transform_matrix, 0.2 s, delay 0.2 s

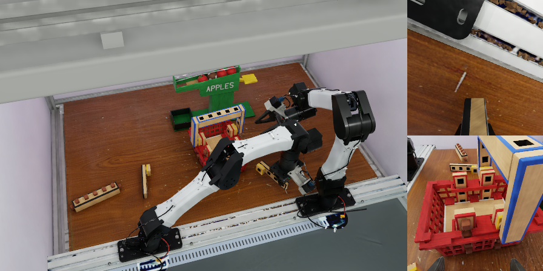R 267 -154 153, 7 93 -35, 100 -8 0, 60. L 90 -177 59, 0 0 -100, -42 91 0, 15. Camera -598 311 1164, 65 -19 -74, -27 -96 1
right matrix: 0.029 0.997 0.071 0.267 0.347 -0.077 0.935 -0.154 0.938 -0.002 -0.348 0.153; gripper: 0.060
left matrix: -0.908 -0.419 -0.001 0.090 -0.419 0.908 0.004 -0.177 -0.001 0.005 -1.000 0.059; gripper: 0.015

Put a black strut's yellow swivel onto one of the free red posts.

right matrix: 0.172 0.983 0.060 0.262 0.309 -0.112 0.944 -0.147 0.935 -0.144 -0.323 0.189; gripper: 0.071
left matrix: -0.913 -0.384 0.137 0.103 -0.390 0.921 -0.015 -0.171 -0.121 -0.067 -0.990 0.080; gripper: 0.000
